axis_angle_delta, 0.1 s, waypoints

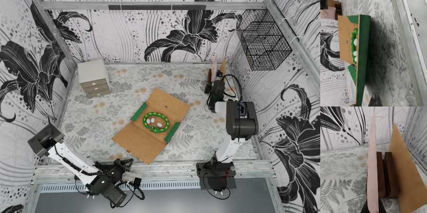R 492 -360 110, 91 -22 -35, -23 -97 0, 6. L 39 124 81, 67 -54 -50, -49 19 -85, 0. Camera -151 1 936, 50 -3 -87, -3 -100 2

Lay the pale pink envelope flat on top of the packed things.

right position: -1.4 1.4 3.5; rotation: 0.73 0.54 0.42 5.1; gripper: 0.0
left position: 0.0 -0.1 0.1; rotation: -0.85 -0.52 0.10 0.2
